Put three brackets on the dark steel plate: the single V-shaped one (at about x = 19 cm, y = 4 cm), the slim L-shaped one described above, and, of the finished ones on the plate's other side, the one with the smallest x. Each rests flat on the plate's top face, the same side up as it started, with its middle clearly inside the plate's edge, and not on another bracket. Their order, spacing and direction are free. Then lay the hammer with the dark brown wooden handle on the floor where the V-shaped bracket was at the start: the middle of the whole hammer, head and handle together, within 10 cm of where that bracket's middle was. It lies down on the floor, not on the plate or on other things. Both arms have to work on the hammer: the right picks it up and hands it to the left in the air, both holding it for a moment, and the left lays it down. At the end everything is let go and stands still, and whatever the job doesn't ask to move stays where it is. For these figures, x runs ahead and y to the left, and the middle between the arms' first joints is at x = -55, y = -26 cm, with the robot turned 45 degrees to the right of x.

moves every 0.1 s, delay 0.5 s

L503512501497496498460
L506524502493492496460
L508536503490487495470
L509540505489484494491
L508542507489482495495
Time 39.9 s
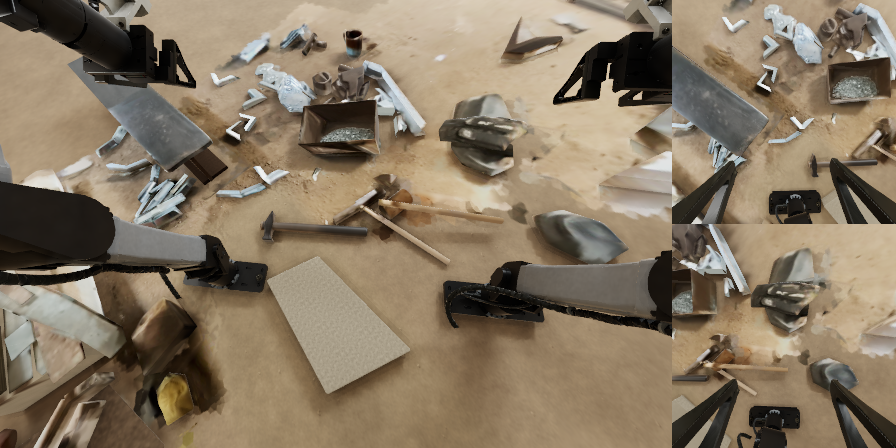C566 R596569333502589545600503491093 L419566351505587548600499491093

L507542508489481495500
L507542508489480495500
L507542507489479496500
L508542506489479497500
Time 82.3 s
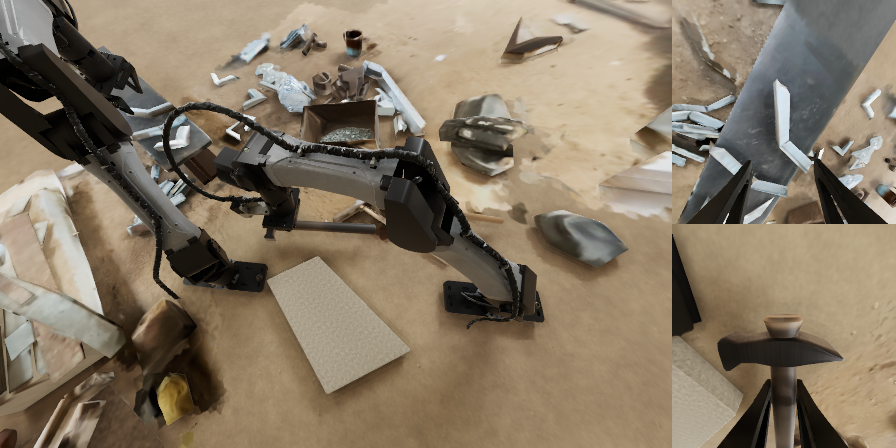C566 R463634309494600498510503599026 L363598383488596523520479596061

R513439510481520516490 L541469493518513489500
R510440508481520517490 L541472494518513489500
R506439508481520519490 L541474494518513488500
R503437509482520521490 L541473494519513489500
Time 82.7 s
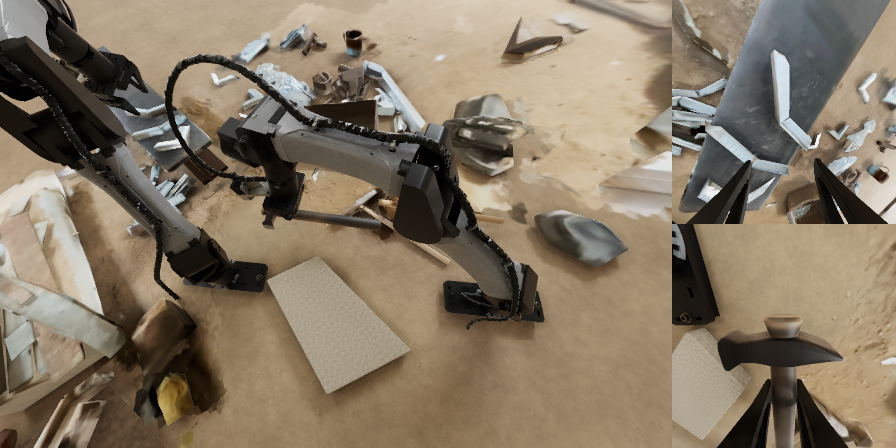C566 R466623314488599490519512597026 L371596380499596528522472594061

R501436511482520522490 L541473494520513489500
R500437512483520522490 L542472493521513489500
R498439513483519523490 L542472493522512489500
R496440514483519524490 L543473493522512489500
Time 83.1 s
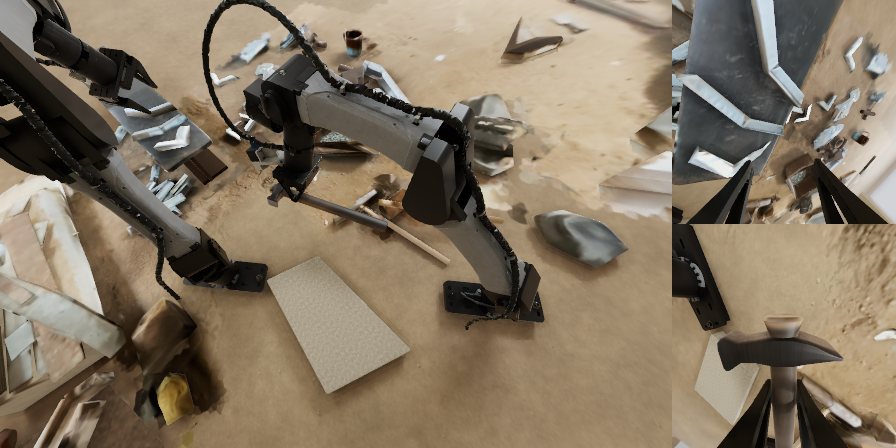C566 R471617321478595477537530588026 L384592376515591538526459588061

R494440516483519525490 L543474493523512489500
R493440518484519526490 L543474494523512489500
R490439521485518527490 L544475494524512489500
R488438523485518528490 L544476494525511490500
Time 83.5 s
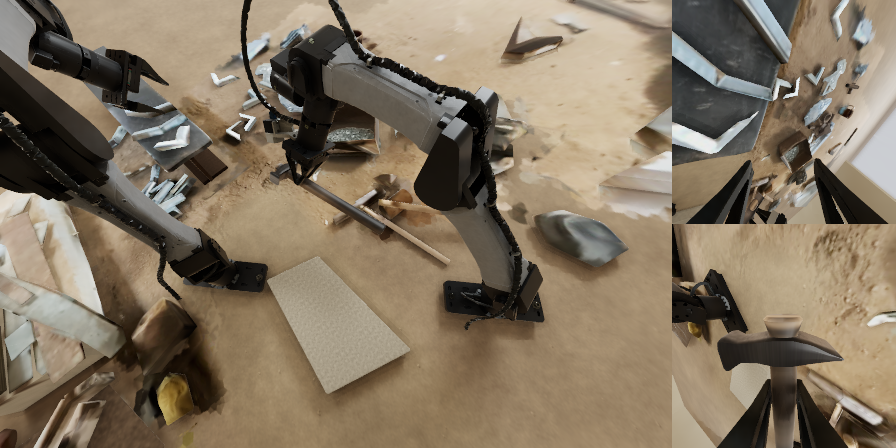C566 R473610327462587469550548572026 L396588371531583547527445579061

R484437527486517530490 L544478493526510490500
R483437528486516530490 L544477493527509490500
R481436532488515531490 L543478494527508490500
R479434534489514533490 L541478495528507490500
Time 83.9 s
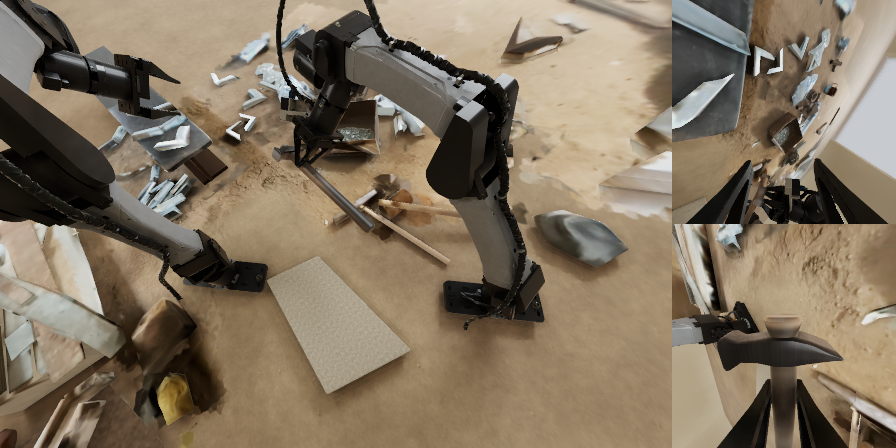C566 R474606335446577465557564551026 L408586367545571554524432569061

R478436536490513534490 L541479495528507490500
R478436538492512534490 L540478495529506490500
R483433527498507529490 L527476499524505493500
R483428528501506531490 L526475499525504493500
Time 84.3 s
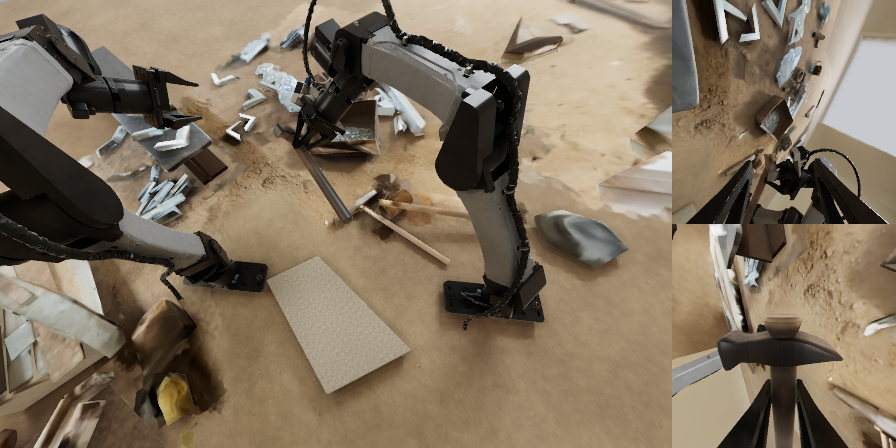C566 R472602345429563468556578528026 L421585362557555561520419555061

R484429528502505531490 L525474499525503494500
R488437522503503527490 L524480496522503495500
R490438522505503526490 L522476496522503496500
R492442521506502525490 L517474499522501497500
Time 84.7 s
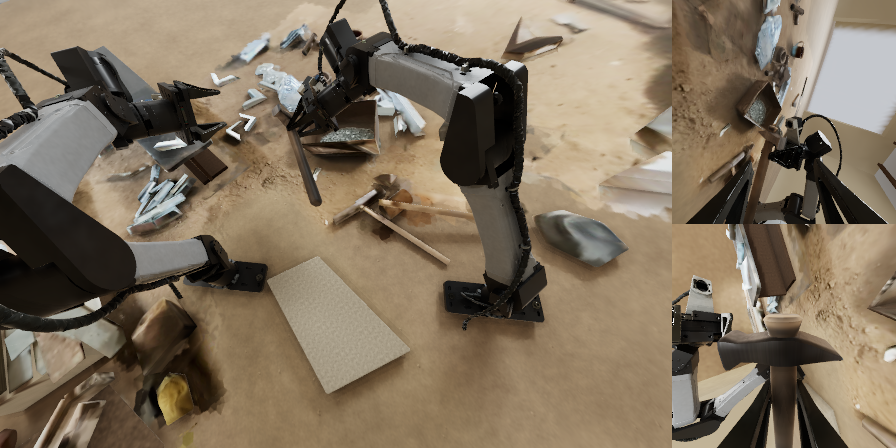C566 R467602357414546476546589505026 L434587358565538566513409539061

R493451519506501523490 L516478497520500497500
R495458517506501520490 L514479497518500498500
R498463512507500516490 L508478499517499499500
R500461510508500515490 L506479499516499499500
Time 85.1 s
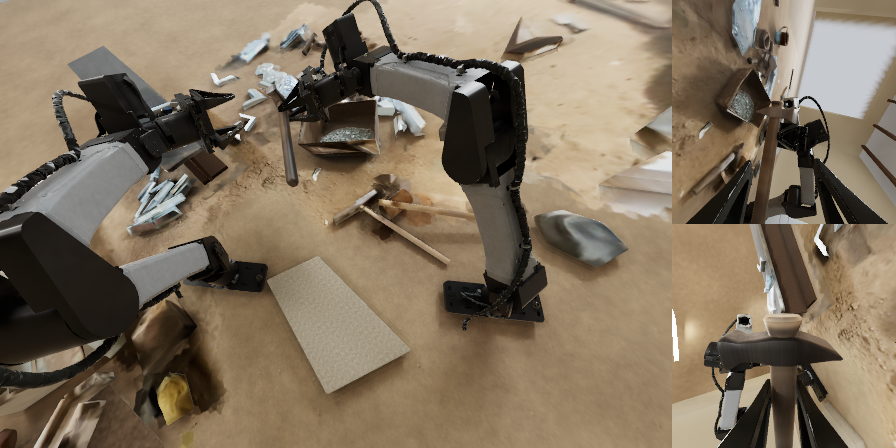C566 R462597364407532483533594495026 L442587357569525567507404529061

R501460509509500514490 L506481498515498499500
R501459509510501514490 L507483497514499500500
R501460510511501514490 L508483496514499500500
R501459511511502514490 L507483496514499500500
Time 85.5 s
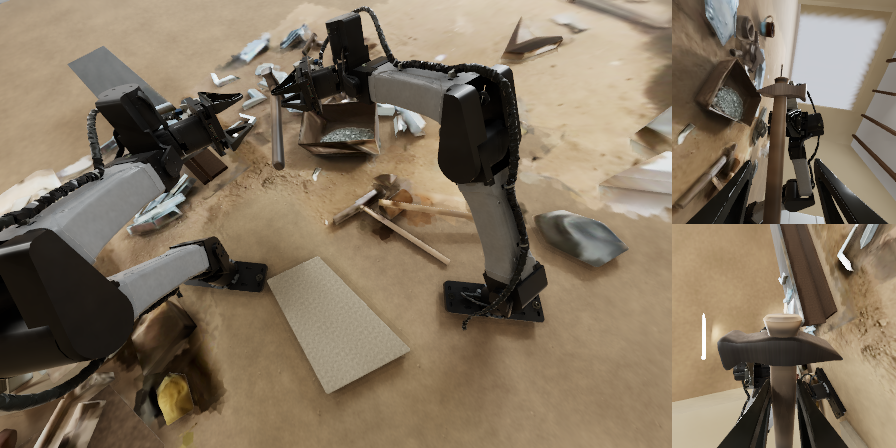C566 R458591371402517488518598491026 L448586356572514568502402518061

R502458510512502513490 L505484496513499500500
R503456508512502512490 L502484497512498500500
R504454507513501511490 L500483498511498501500
R504453506514501511490 L500485498510499501500
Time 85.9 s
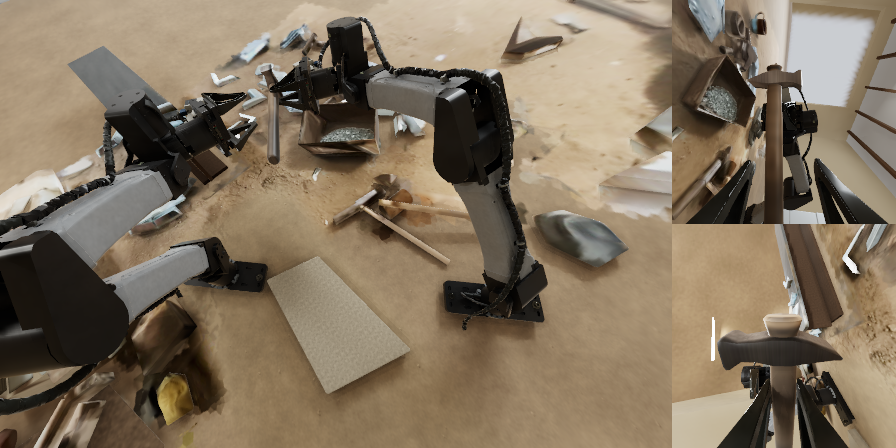C566 R457591373401512490513598487026 L450585355572509568500401513061

R505454506514501511490 L500485498510499501500
R505456505514501510490 L500486498509499501500
R505459504513501509490 L501488497508499501500
R503465502512500508490 L501492498506500501500
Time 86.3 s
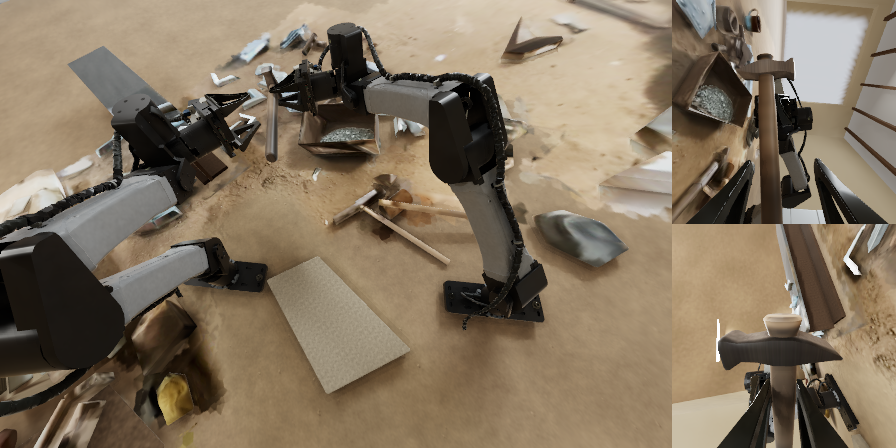C566 R456592374401509491511598485026 L452585355572505569498400509061

R502473499509500506490 L500496499503500501500
R501479497507499504490
R500485496504499503490
R500488496502499502490
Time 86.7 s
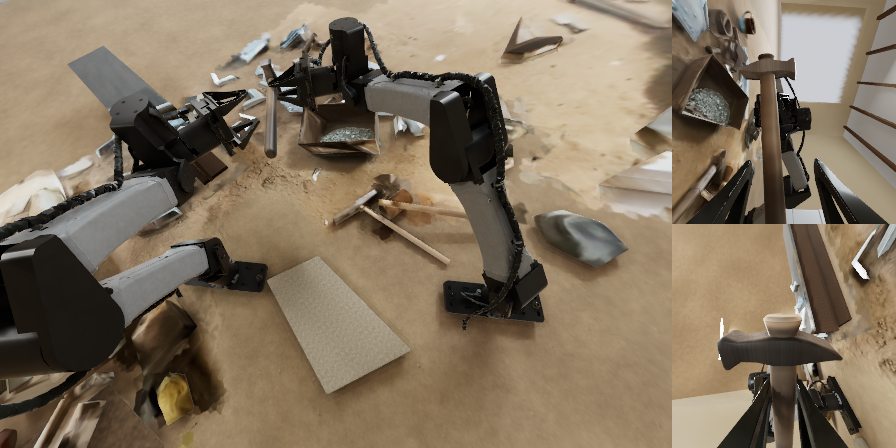C566 R456589376401506492507599488026 L452583355572502570499400504061

R500490497
R500491497
R501492498
R501493498
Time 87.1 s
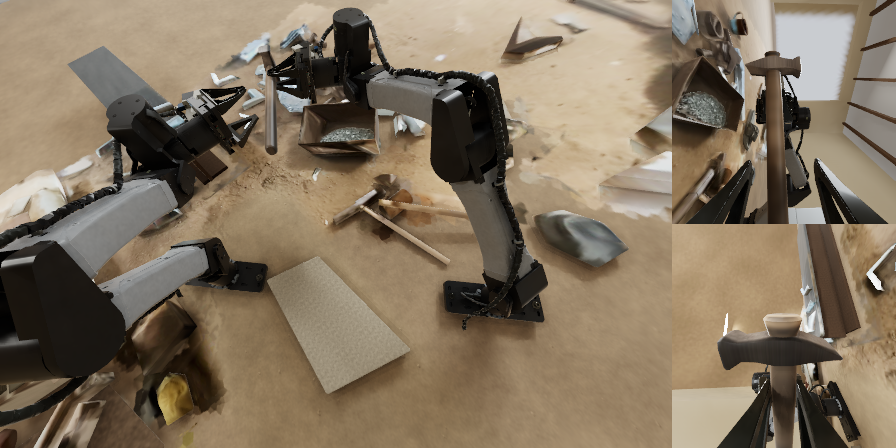C566 R457584377400502493502600495026 L452581354572500570499400500061

R501496499
hold
R500504500
R499505501
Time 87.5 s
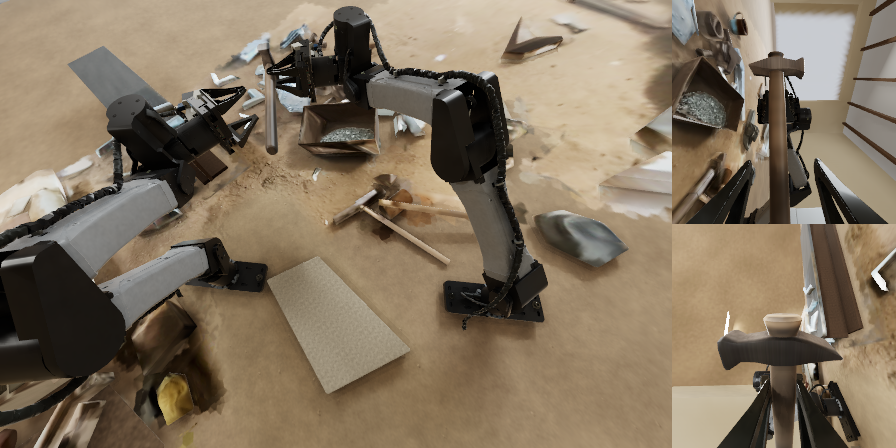C566 R457583377400501492501600496026 L452581354572500570499400500061

R499505501
R500505501
R500505501
R499505501
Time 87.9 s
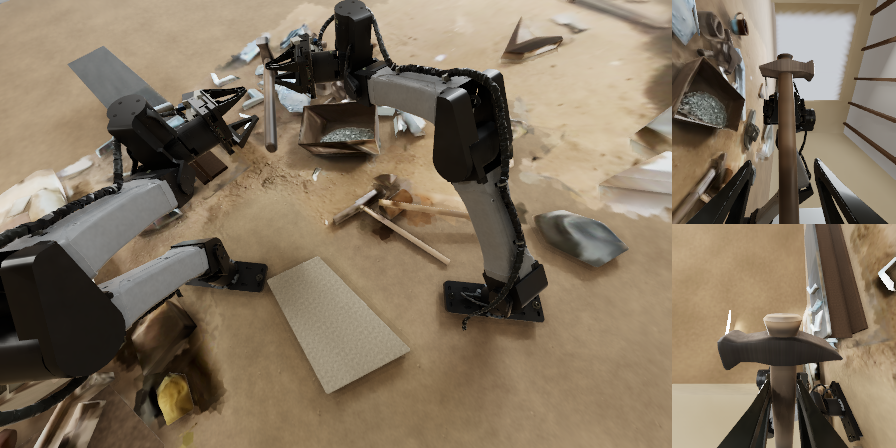C566 R457580376400500492500600497026 L452581354572500570500400500061

R499505501
R500505501
R500505501 L506497509500500500494
R500505501 L513495517500500500494
R499505501 L517493523
R500505501 L516491524503498500500
R500505501 L511491521504497500500
R500504500 L506487514506497500500
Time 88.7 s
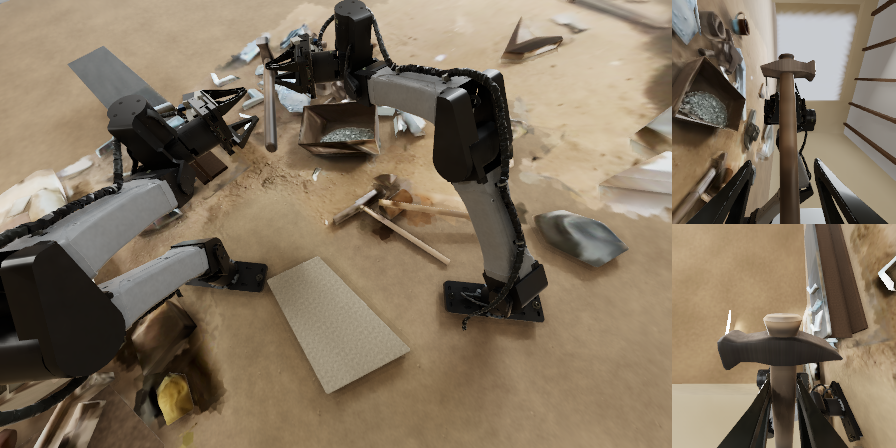C566 R457580376400500492500600497026 L452581354572500570500400501060

R499504500 L504488512505497500500
R499504500 L505489511505498500500
R500504500 L507491511504498499500
R500504501 L507492510504498499500
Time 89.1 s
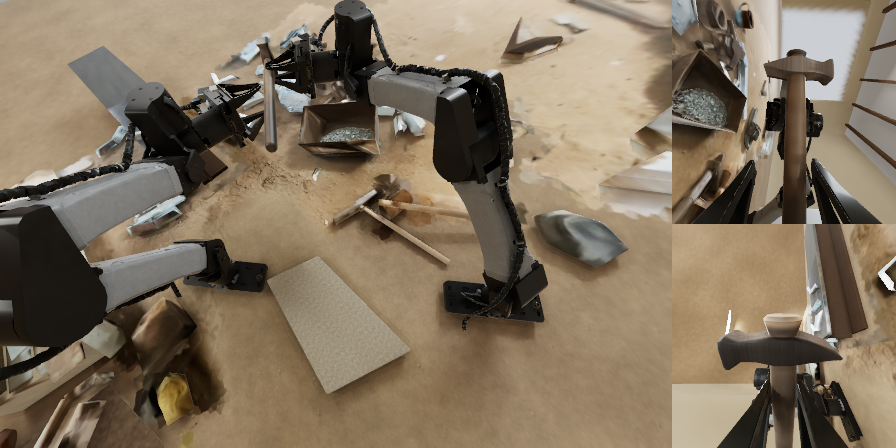C566 R457580376400500492500600497026 L458583360574504568500400505056

R500504501 L505491508504498499500
R500504500 L504490508504499499500
R500504500 L505490509504499499500
R499504500 L505491508503499499500
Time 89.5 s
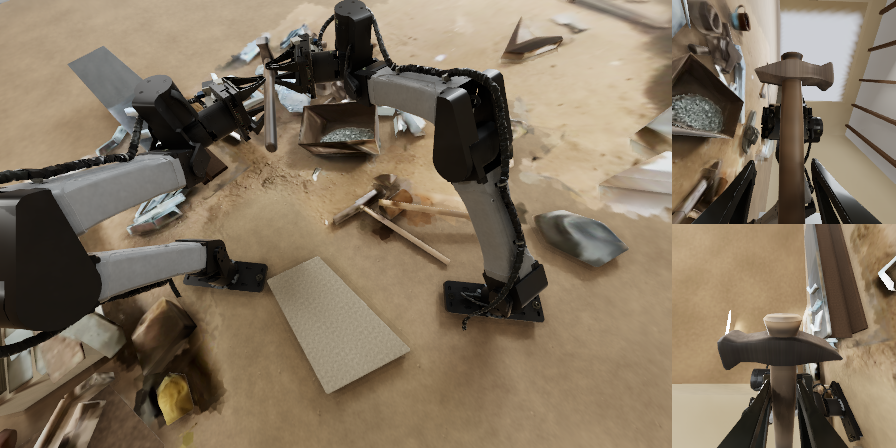C566 R457580376400500492500600497026 L460582364573503569500400504056

R500502500 L503492505503499499477
L501492503503499499477
L500492503503499499487
L500493502
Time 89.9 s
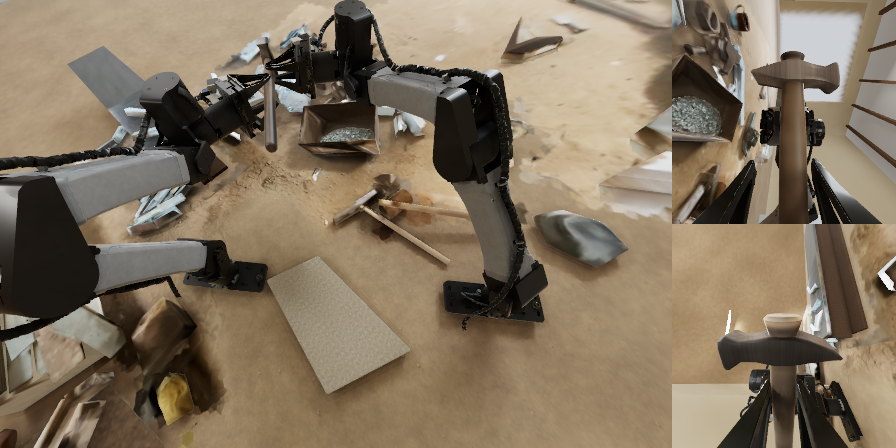C566 R457580376400500492500600497026 L462582366572503569500400504056

L500494502
L501494502
L501496501502500499478
L501497501501500500478
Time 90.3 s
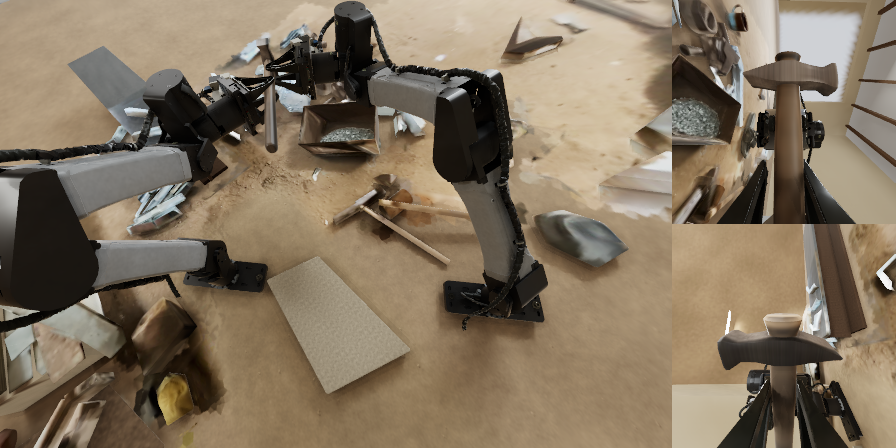C566 R457580376400500492501600497026 L463581367572502569500400503033

L500498500501500500486
L500497500501500500486
L500497500501500500486
L500498500
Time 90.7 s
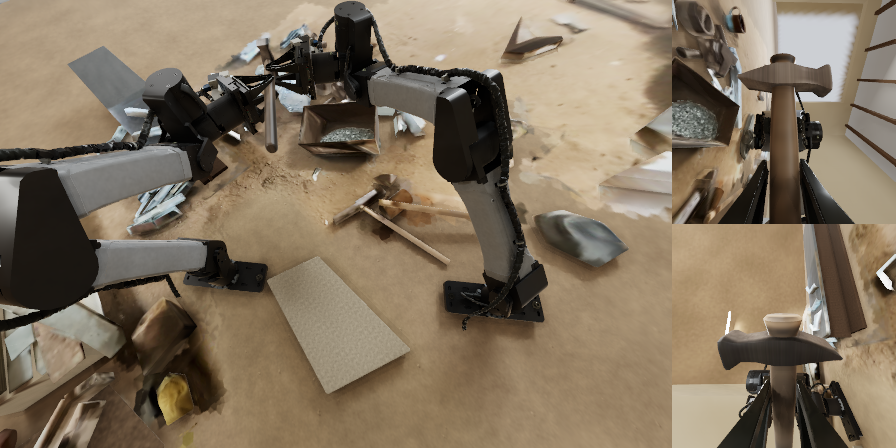C566 R457580376400500492501600497026 L463580367572501570500400501029

L500498500
L500498500
L500497500
L500498500
L500498500
L500498500
L500498500
L500498500
L500498500
L500498500
L500498500
L500498500
R500501501500500499538 L500498500
R500501500500500499538 L500498500
R500501500500500499526 L500497500
L500495500
L500494500
L500494500
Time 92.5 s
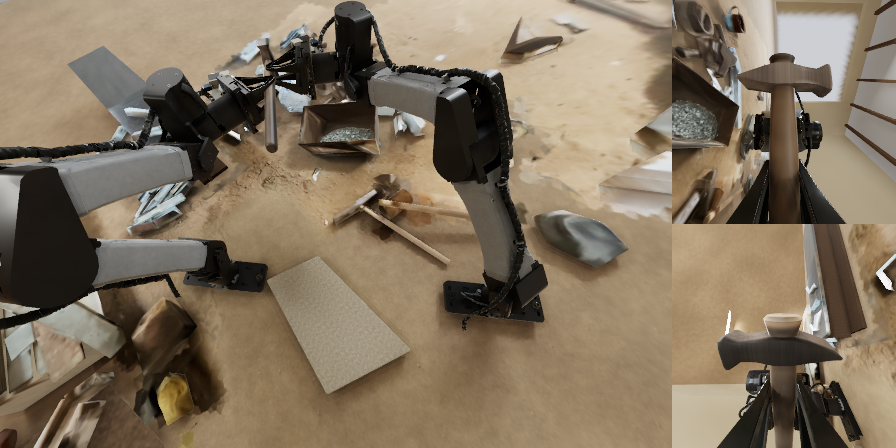C566 R457580376400500492501600497031 L463580367572501570500400502026

L500494500
L500494500
R509500501 L485496499502500504490
R518500502 L470497498501499508490
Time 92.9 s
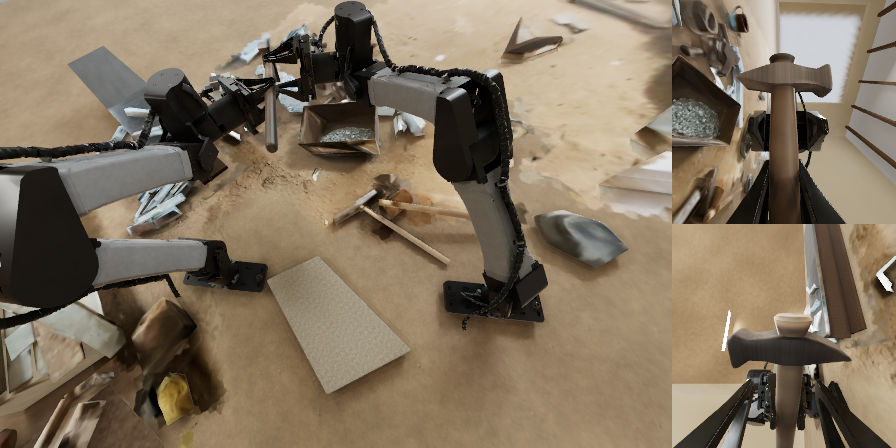C566 R457580376400500492501600498063 L463581367572502570500400504026

R520500501 L468498497501499509490
R526497502 L465500493500500512490
R528494501 L467505489498503513490
R529494498 L467509488495505514490
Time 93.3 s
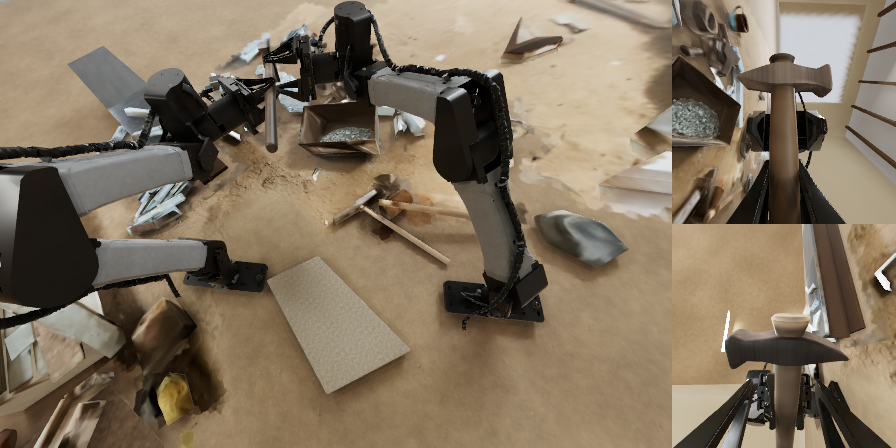C566 R457581376400501492501600497063 L463581367572502570500400503026

R528488498 L462511488495504514490
R526484498502498502500 L464513486494505514490
R524483497 L467514484493506513490
R523483496 L468516483492506513490
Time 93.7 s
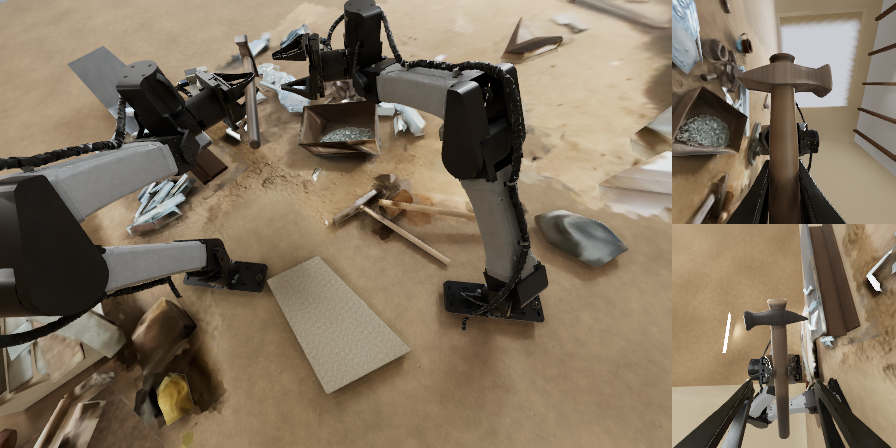C566 R463580378400502493502600495063 L451579369567506574508400501026

R523483497 L468519483491507512490
R522485497 L470521482491507510490
R520488498497499499500 L470520481491507509490
R517491498496499498500 L472518479491507508490
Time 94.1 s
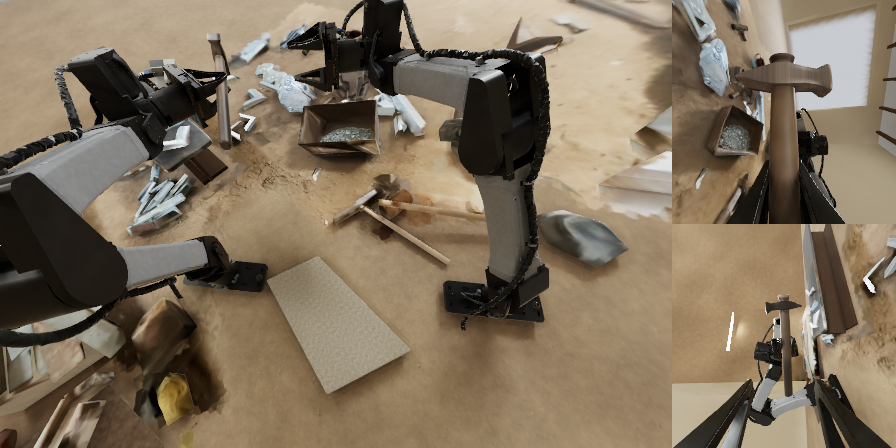C566 R472575379400501494501600497063 L436578369562517576523403502026

R515494498496498498500 L475514479492508507490
R510499498496498499500 L475512479493508506490
R506500498 L475512479493507506490
R503500497 L476512479493506505490
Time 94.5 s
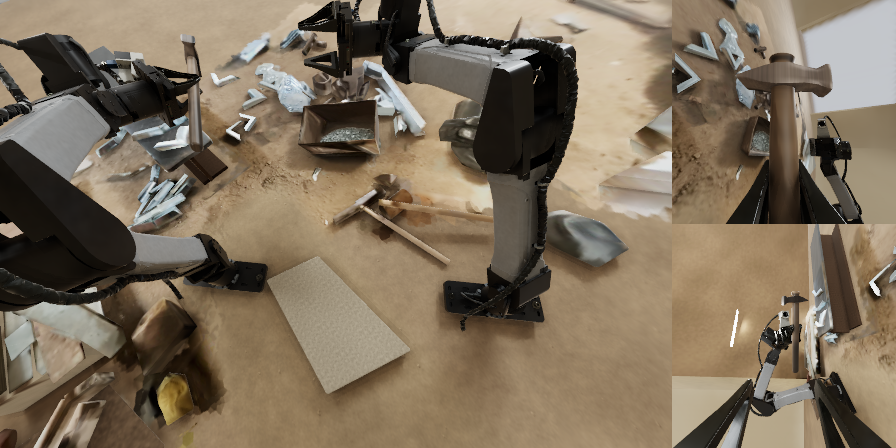C566 R479568379400499493499600501063 L420580369556530577540409507026

R502501497 L475511479492505504490
R501501497 L475510480492504504490
R501501497 L476510481493504503490
R501501498 L476510481493503502490
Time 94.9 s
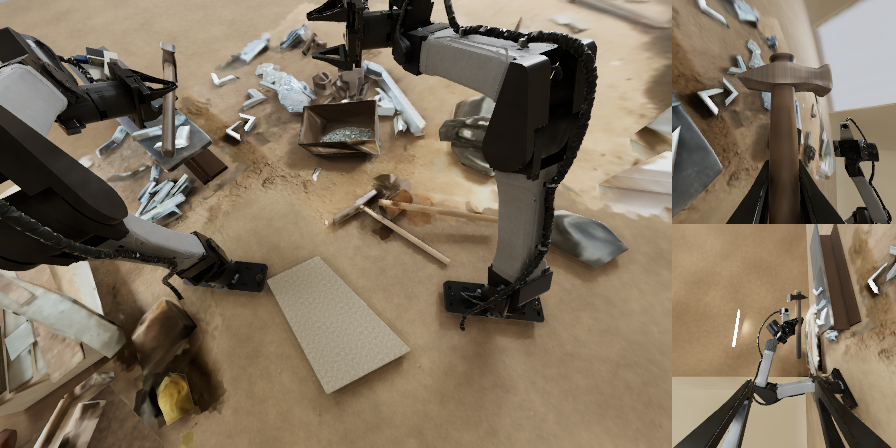C566 R483565379400500493500600498063 L406581367550542576555417510026

R501502499 L475510482493503502490
R501502500 L476509483493503501490
R501503500 L476508484493502501490
R501502501 L476508484493502501490
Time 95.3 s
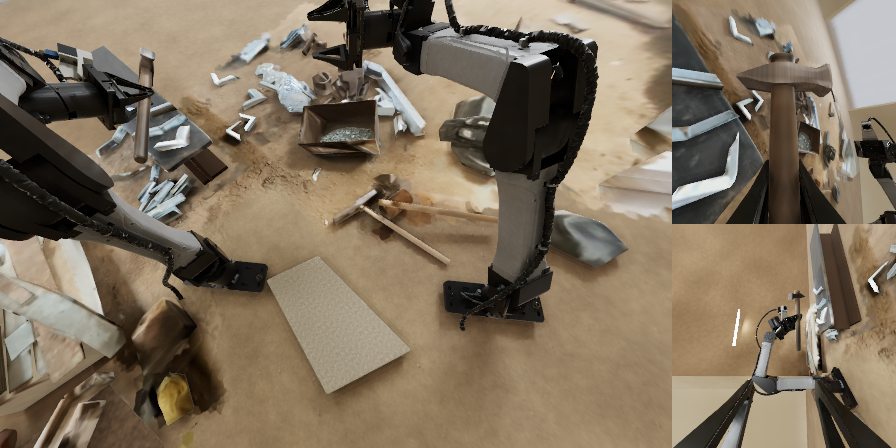C566 R483565379400500493500600498063 L391583366542552574567427512026

L478508484493502500490
L477508484494502500490
L477509484494501500490
L479509485494501499490
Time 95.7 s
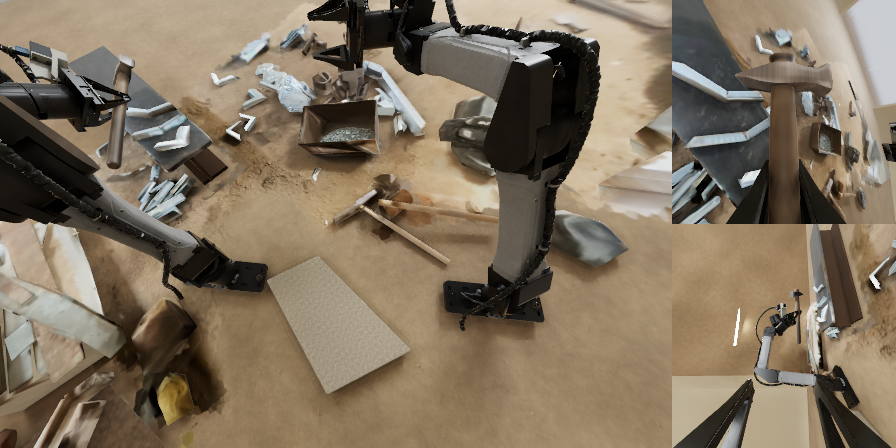C566 R483565378400500492500600497063 L376584364533560573578439515026

L478509486494501499490
L476510487494501499490
L478510487494501499490
L477513486494501499490
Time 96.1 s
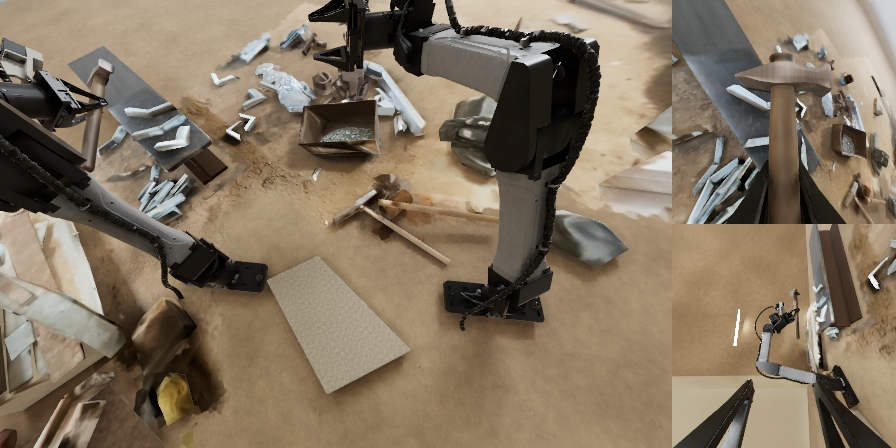C566 R483565378400500492500600496063 L362585362523566571586451518026

L478515486494500499490
L479516487495500499490
L479522488495500500490
L478527490495500501490
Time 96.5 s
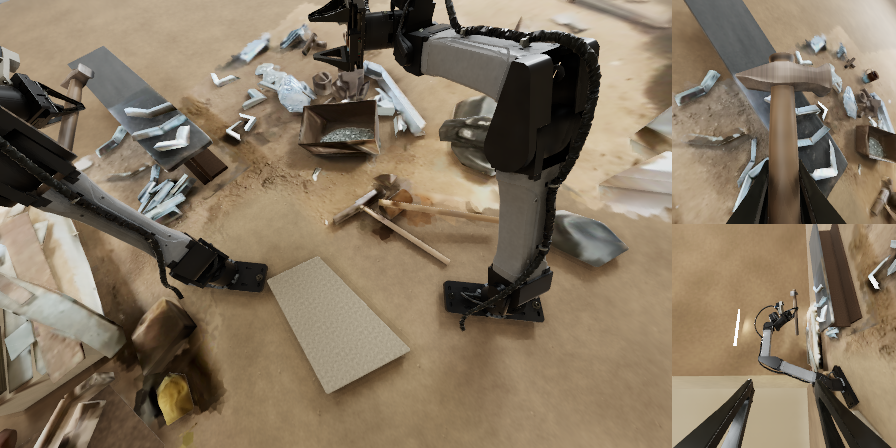C566 R483565378400500492500600496063 L348585361512571569591465520026

L478528492496501502490
L482535495497500502490
L485540496498500502490
L490543497498500502490
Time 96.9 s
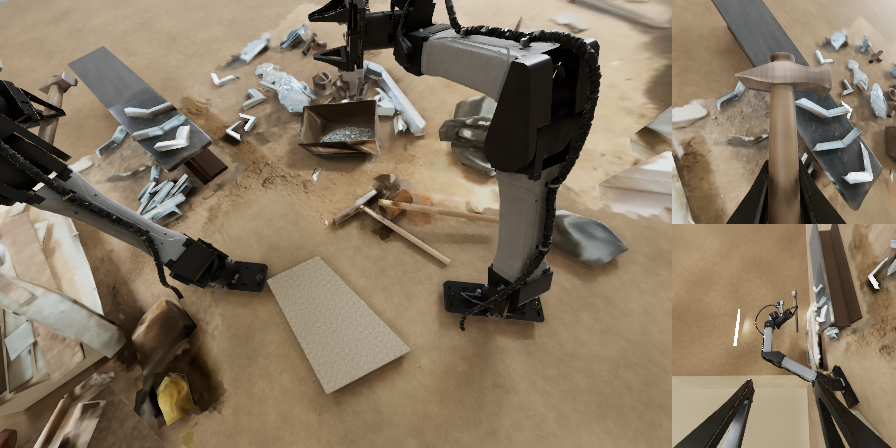C566 R483565378400500492500600496063 L335587359502575566595477523026

L497549498498500500490
L501550499499500500490
L505550500499500499490
L508547501500501499490
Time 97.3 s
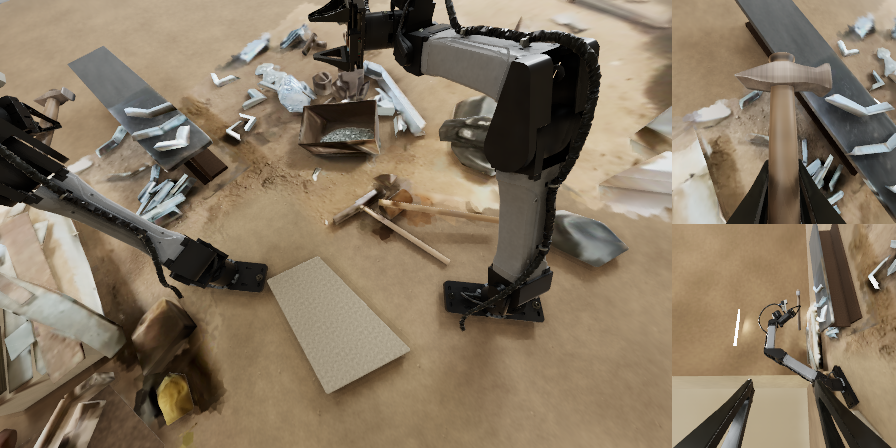C566 R483565378400500492500600496063 L324595358493577563596489524026

L508544503501501500490
L509543505502501500490
L512546504
L512549504501501497490
